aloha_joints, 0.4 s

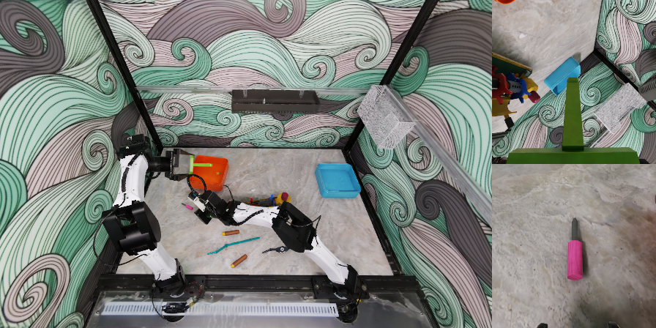R joints 63 140 105 -4 1 2, 300 267 50, 38 68 -63, 87 -49 0, 38. L joints 18 99 96 -72 59 -57, 377 274 275, 39 -78 -49, 73 -6 68, 77. Camera -135 54 887, 65 0 -76, 1 -100 1
[0.322, 1.730, 1.675, -1.254, 1.032, -0.995, 0.81, 1.099, 2.447, 1.838, -0.076, 0.013, 0.033, 0.40]

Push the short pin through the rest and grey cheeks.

[0.322, 1.730, 1.675, -1.257, 1.032, -0.995, 0.38, 1.102, 2.451, 1.839, -0.056, 0.027, 0.038, 0.40]
